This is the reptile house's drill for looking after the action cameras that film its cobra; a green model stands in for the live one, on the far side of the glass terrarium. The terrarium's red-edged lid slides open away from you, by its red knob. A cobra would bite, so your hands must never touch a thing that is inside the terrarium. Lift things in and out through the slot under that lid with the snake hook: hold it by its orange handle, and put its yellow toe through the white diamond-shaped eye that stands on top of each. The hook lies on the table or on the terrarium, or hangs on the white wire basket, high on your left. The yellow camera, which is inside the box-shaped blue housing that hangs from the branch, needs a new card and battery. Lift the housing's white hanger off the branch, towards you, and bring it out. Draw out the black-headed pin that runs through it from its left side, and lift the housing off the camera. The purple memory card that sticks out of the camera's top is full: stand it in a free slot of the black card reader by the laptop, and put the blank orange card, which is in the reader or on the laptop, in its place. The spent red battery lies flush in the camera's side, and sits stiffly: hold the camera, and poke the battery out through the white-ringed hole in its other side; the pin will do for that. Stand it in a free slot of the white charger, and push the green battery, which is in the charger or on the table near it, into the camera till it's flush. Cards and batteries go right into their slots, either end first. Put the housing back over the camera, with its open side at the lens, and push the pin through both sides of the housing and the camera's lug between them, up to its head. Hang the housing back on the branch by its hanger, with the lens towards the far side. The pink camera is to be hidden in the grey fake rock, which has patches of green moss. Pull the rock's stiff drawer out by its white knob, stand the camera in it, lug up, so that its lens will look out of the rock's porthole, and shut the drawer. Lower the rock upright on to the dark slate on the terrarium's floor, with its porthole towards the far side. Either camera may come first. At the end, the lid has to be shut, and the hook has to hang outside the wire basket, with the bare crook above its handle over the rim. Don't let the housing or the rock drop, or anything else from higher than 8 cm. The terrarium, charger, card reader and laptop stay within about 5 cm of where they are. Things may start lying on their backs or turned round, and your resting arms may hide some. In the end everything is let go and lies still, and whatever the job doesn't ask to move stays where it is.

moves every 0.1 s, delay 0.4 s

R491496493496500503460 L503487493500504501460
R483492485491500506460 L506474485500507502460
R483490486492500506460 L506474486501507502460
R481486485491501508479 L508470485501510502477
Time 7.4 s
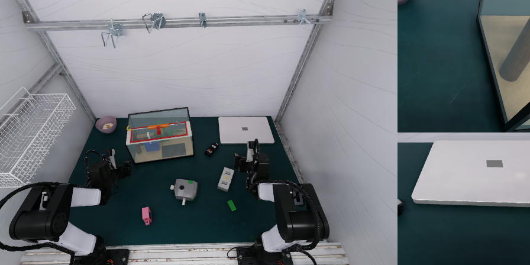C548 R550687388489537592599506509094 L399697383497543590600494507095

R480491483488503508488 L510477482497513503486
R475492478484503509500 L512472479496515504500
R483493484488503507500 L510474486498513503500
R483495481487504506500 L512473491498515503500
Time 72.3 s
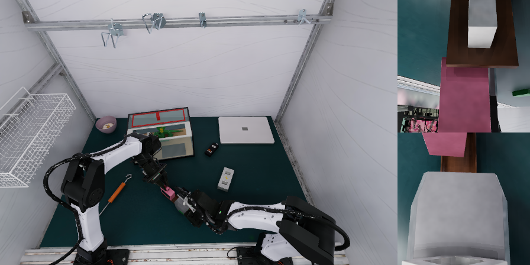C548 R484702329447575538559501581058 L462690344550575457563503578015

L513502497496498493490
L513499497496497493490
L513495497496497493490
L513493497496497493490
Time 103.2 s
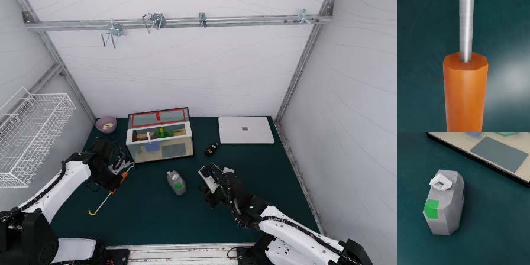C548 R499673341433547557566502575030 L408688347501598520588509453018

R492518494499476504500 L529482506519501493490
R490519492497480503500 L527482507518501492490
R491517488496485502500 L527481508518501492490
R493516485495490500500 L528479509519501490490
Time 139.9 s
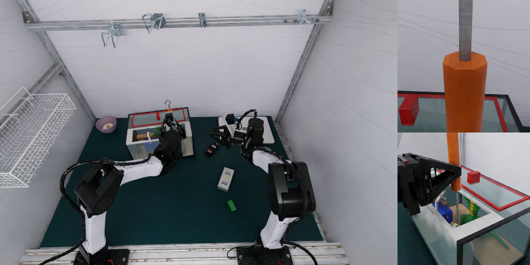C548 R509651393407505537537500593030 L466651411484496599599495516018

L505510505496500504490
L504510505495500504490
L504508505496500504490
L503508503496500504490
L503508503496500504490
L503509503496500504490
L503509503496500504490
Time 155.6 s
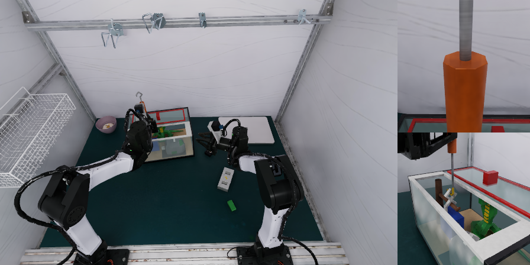C548 R494658391407501536536500593030 L436643413482499598598501518018

R505501487500501496500 L501494500
R510501475499502493500 L501488500
R514499464499503491500 L501482500
R515490460501503490500 L502475500502501500490
R516491461502503490500 L502470500503502499490
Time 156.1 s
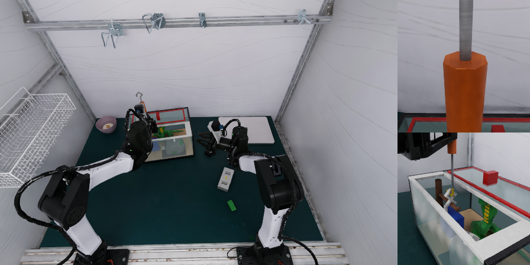C548 R494659391407501536536501593030 L436643413482499598598501518018

R517499462499503489500 L502470500503502499490
R518506463497503489500 L502472501503501499490
R519507462496502489500 L501473501505500498490
R519507461496502489500 L501475494505500498490
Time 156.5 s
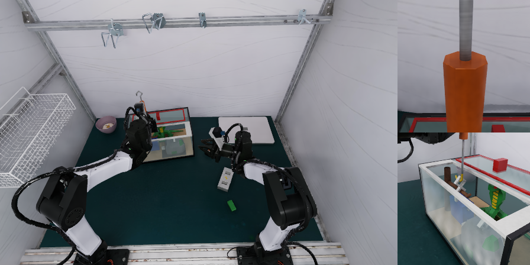C548 R497658380408508537538500593030 L436642413483501598598502517018

R518507460496501490500 L502477487506500498490
R517508459495500490500 L502478481506500498490
R517509458494500490500 L502481478506499498490
R518509458494500491500 L504485478505499498490
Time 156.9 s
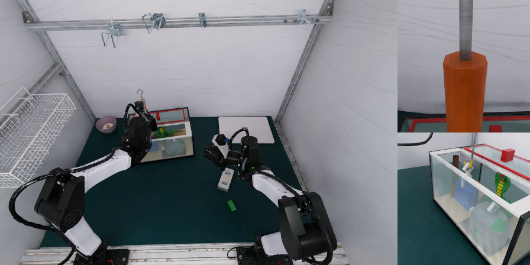C548 R502657369410517540540497592030 L436640413484504599599504516018

R518510456494499491500 L503486479505498498490
R517511455493499492500 L500486486505498498490
R516512454492498493500 L498485492505497498490
R515512453492497494500 L498476498505497498490
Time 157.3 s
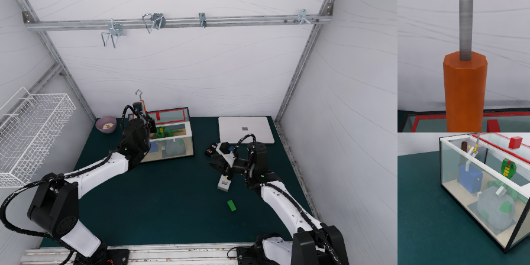C548 R507656358412525541541495591030 L437638408485503599599504514018

R515511452492496494500 L500468500505497498490
R514510450492495495500 L502459502505498498490
R513507448492494496500 L503449503507498497490
R512502448493494498500 L502442502506498497490
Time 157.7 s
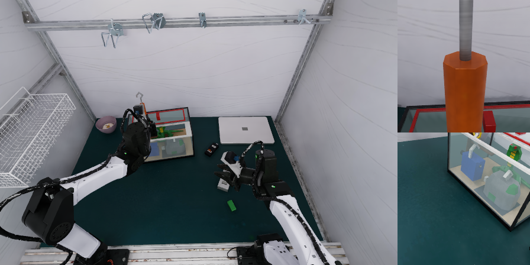C548 R513657347415532542542494591030 L438638404486503599599504514018

R510498447495493499500 L500441500505498498490
R504496457496493500500 L499453499504498498490
R498495467497492501500 L498454498503498499490
R494494477498493502500 L498454498
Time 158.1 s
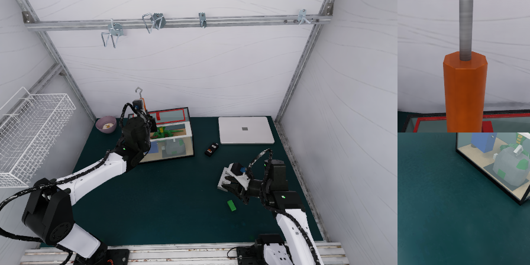C548 R519660336418540540543497590030 L439631405485502599599504515018

R494492484500494503500 L498452499503498499490
R494491489501496503500 L498447499504498499490
R495490491501496504500 L498451501
R495489492501497504500 L499459503
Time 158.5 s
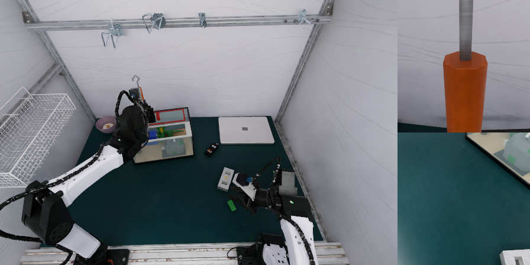C548 R522661327418544537541499591030 L439619406485501599599503515018

R495489492501497504500 L506465497500500501490
R496490492501497504500 L513473490498502501490
R496490492501497504500 L515481490498503502490
R496490492501497503500 L519488483499504501490
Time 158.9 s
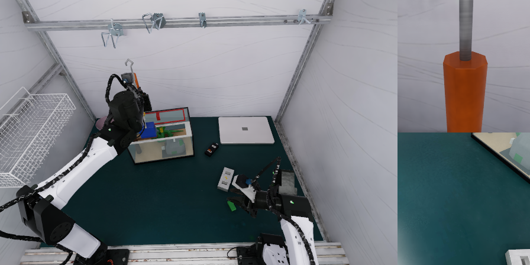C548 R522661325418544535539499592030 L439602405485498599599500515018

R495490493501497503500 L521496479499505501490
R495490493501498503500 L525501470500506501490
R496490493501498503500 L523499463502507499490
R496490494501498503500 L518496464504505498490
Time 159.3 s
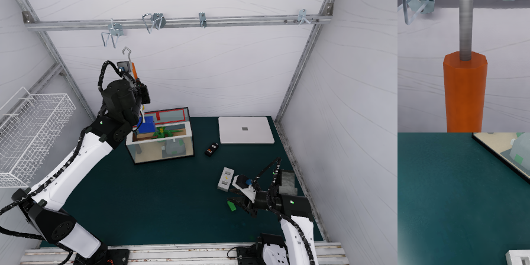C548 R522661325417544535539499592030 L442592401489499599599501511018

R496490494501498503500 L516495466505505497490
R496490494501498503500 L517497468505504496490
R496490494501498503500 L519500467505505496490
R496490494501498503500 L512494478506502495490
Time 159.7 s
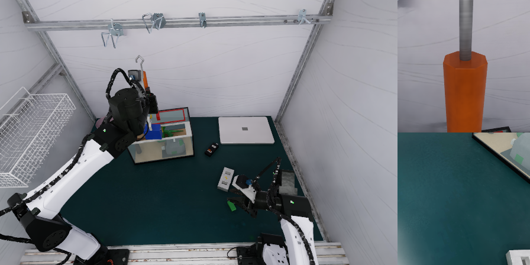C548 R522661325417544535539499592030 L451597394497503600600504502018

R496490494501498503500 L511495478506502494490
R496491494501498503500 L513496476507502493490
R496491494501498503500 L516502470506504494490
R496491494501498503500 L512495478506502494490
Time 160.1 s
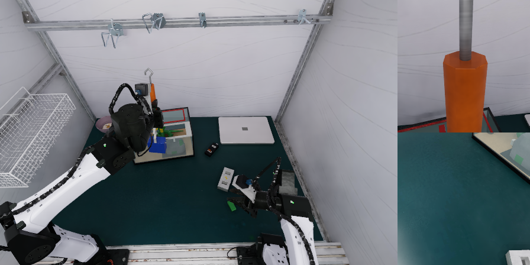C548 R522661325417544535539499592030 L458601382507505600600506493018

R497492494501498503500 L510495480506502493490
R497492494501498503500 L511498479506502493490
R497493494 L515506473505503494490
R497494495 L512500480505502494490
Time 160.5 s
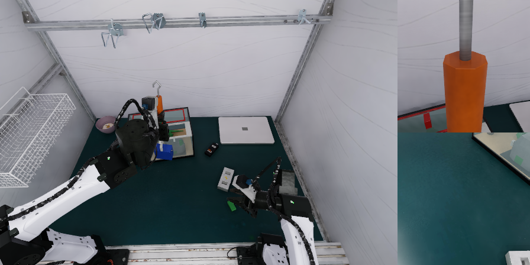C548 R522661325417544535539499592030 L465607374514505599599506486018

R497495495 L510500481505501493490
R498495496 L510502480505502492490
R498495496 L513508475505503493490
R498495496 L511501481504502493490
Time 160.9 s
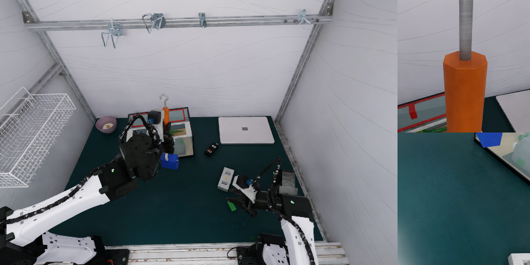C548 R522660324416543534538499593030 L470612366520504598598506479018

R498495496 L510502483504501493490
R498495496 L510503482504501492490
R498495496 L514512477504502492490
R498495496 L511506483504501493490
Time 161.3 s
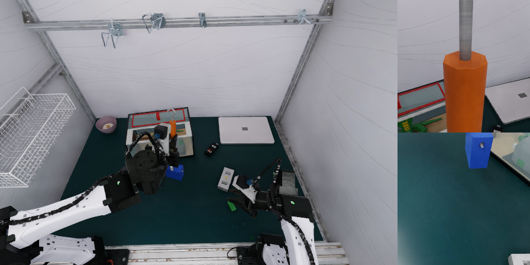C548 R522660324416543535538499593030 L477620357528504596596507472018

R498495497 L509506485504501492490
R498495497 L509509485503501492490
R498495497 L513519482503502493490
R498495497 L511512486502501494490
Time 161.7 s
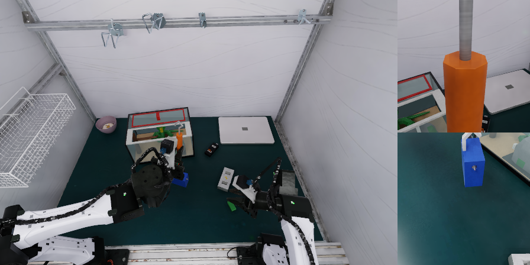C548 R522660324416543534538499593030 L482627350533504594594507467018

R498495497 L510512490502500494490
R499495497 L510513491502499493490
R499495497 L509516491502499494490
R498495497 L507518494502499495490
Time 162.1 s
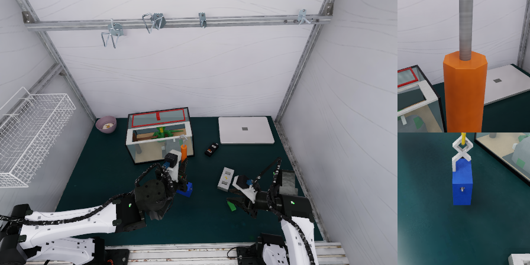C548 R522660324416543534538499593030 L484633345537502593593506463018

R498496496 L503513499502498495490
R498496497 L501509501502498494490
R498496497 L502503501502498494490
R498496497 L502498501502498495490
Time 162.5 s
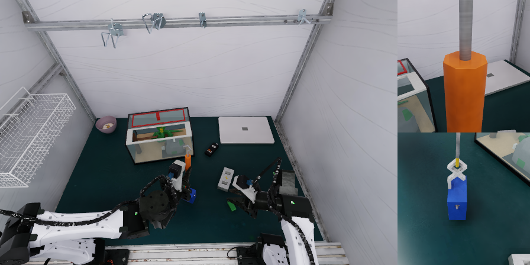C548 R521660324416543534538499593030 L488641341540502592591505460018

R498496497 L502495501502498495490
R499496497 L502495501502498496490
R499496497 L502497501501498497490
R499496497 L501501501501498497490
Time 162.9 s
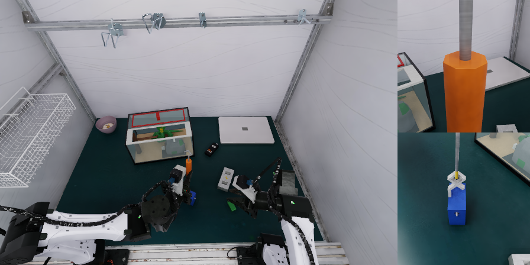C548 R521660324416543534538499593030 L488646341540501592591504460018

R498496496 L501505501501498498490
R498496497 L502508501501498498490
R498496497 L502509501501498498490
R498496497 L502505501501498498490
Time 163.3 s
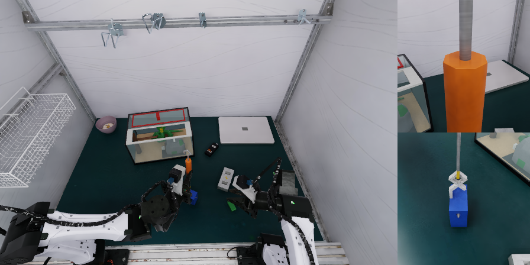C548 R521660324416543534538499593030 L488645341540500592592503460018

R498496497 L501504501501498497490
R498496497 L501506501501498498490
R499496497 L502507501501498498490
R499496497 L502506501
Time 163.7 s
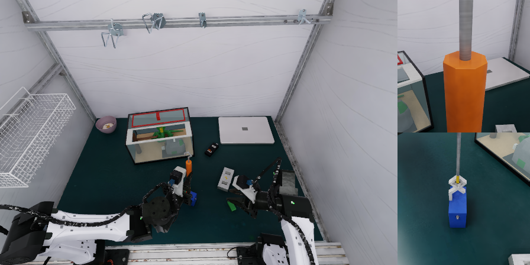C548 R521660324416543534538499593030 L488648341540500592592503460018

R499496497 L502505501
R498497497 L501505500
R499497498 L501506501
R499497498 L501506501
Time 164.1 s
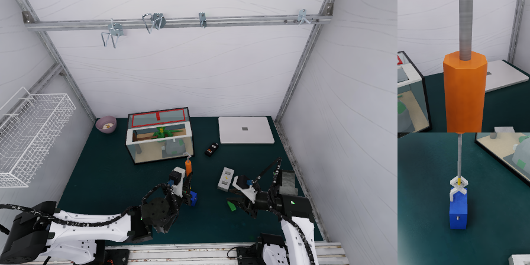C548 R521660324416542534537499593030 L488648341540499592592501460018

R499497498 L502506500
R499497498 L502506500
R499497498 L502506500
R499497498 L502506501
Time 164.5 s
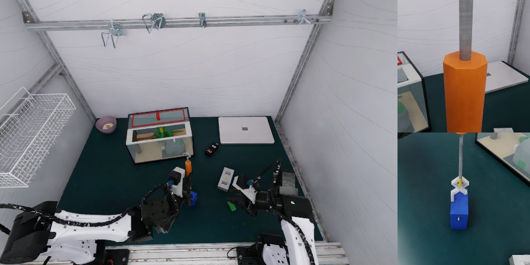C548 R521660324416542534537499593030 L488648341540498592592500460018

R499497498 L502506501
R499497498 L501505500
R499497498 L501504500
R499498498 L501504500
R499498498 L501504500
R499498498 L501504500
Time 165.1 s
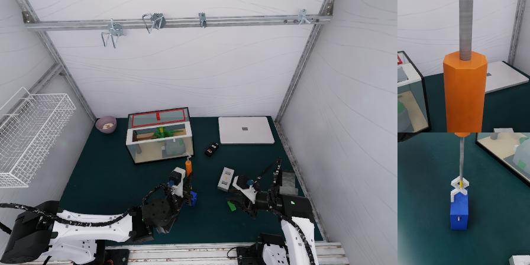C548 R521659324416542534537499593030 L488648341539498592592500461018

R499498498 L501504500
R499498498 L501504500
R499498499 L500503500
hold
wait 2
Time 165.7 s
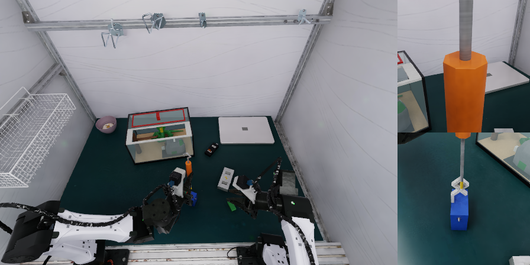C548 R521659324416542534537499593030 L488649341539498592592500461018

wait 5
L504501497
L508502495
L512502493
L513499494
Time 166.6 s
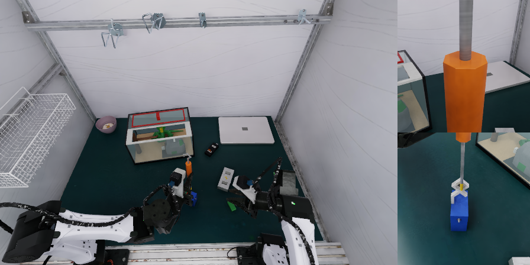C548 R521659324416541534537499593030 L488649341538498592592500462018

L512496496
L512496496
L512497496
L513497496
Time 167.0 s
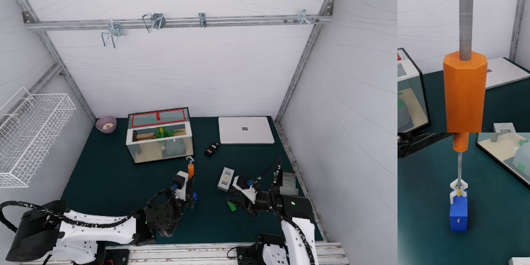C548 R521659324416541534537498593030 L490651339538499592592503462018

L513493497
L511491498500499497490
L508491499500499496490
L505491500500499497490
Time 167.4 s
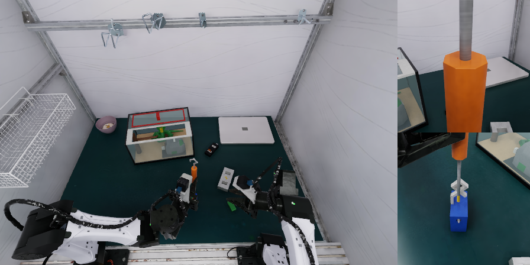C548 R521659324416541534537499593030 L493652338538499592592504462018

L503491501500499497490
L503490501500500496490
L503490501500500496490
L503490501500500496490
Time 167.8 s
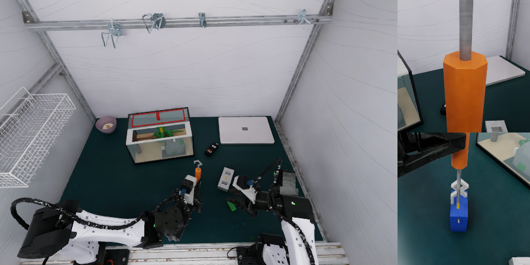C548 R521659324416541534537499593030 L496653336539499592592504461018

L503490501500500496490
L503490501500500496490
L503490500500500496490
L503491500500500497490
L502495500
L501497500
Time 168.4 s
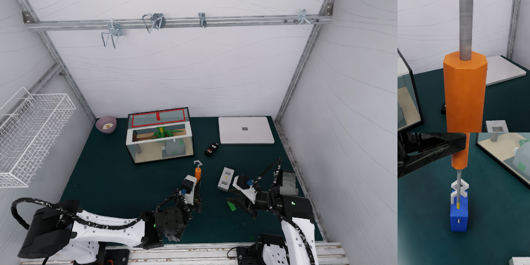C548 R521659324416541534537499593030 L496653337538499592592504462018

L501497500
L501497500
L501497500
L501497500
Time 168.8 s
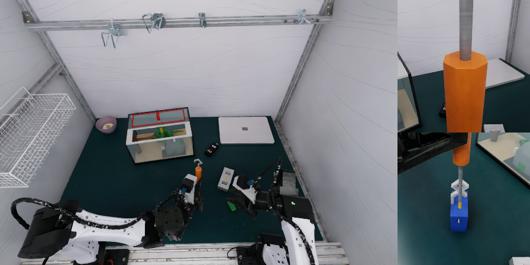C548 R521659324416541534537499593030 L496651337538498592592503462018

L501497500
L501498500
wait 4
R493510502498499497534 L500487500
R486520505496498494534 L500474500
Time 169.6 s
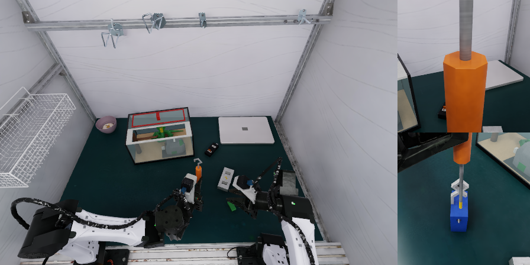C548 R521659324416541534537499593030 L496650337538498592592502462018

R482530509496499492518 L490464501499499504490
R485538516496503491500 L478460502498498508490
R487537522498507491500 L466473504496497513490
R487534525500508492500 L462489505495496518490
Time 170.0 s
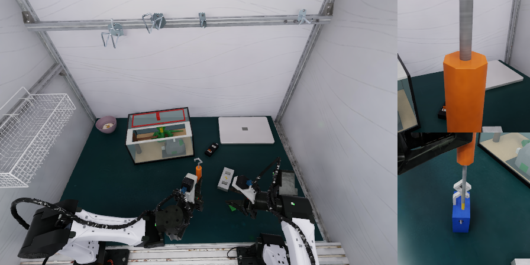C548 R520659323415541533536499593045 L497650337538498592592502462018

R486533526502509494500 L459510507492495523490
R486534526503509495500 L458520508491494525490
R485532526504509497500 L454523508488493525490
R484528526505510499500 L450522508486493524490
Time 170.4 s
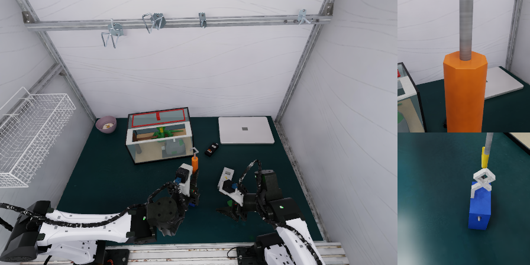C548 R512668322416549523528503596063 L492635336538500593593503462018

R489519524506509500500 L459518506488494518490
R488518523507509502500 L458521504486495517490
R486518523507509504500 L456526503484495517490
R487517518506507503500 L462522502486496514490
